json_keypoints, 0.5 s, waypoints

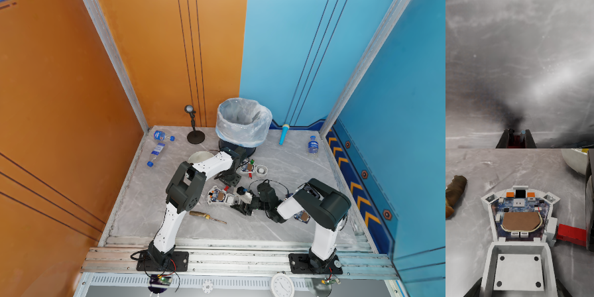R 252 14 18, 25 86 -44, 96 -29 -1, 54. L 338 38 26, 3 -3 -100, -57 -82 1, 13. Camera -119 75 865, 64 0 -77, 1 -100 1
{"right": {"points": [221.5, -89.4, 71.3, 216.7, 24.4, 18.6, 287.4, 3.2, 18.0]}, "left": {"points": [334.6, 41.6, 145.4, 328.5, 24.3, 25.7, 347.1, 51.3, 25.3]}}

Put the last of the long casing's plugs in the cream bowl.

{"right": {"points": [216.4, -93.6, 61.5, 229.7, 11.4, 2.7, 260.9, 1.6, 1.3]}, "left": {"points": [356.6, 27.5, 149.9, 358.9, 11.8, 30.6, 370.3, 28.2, 30.3]}}
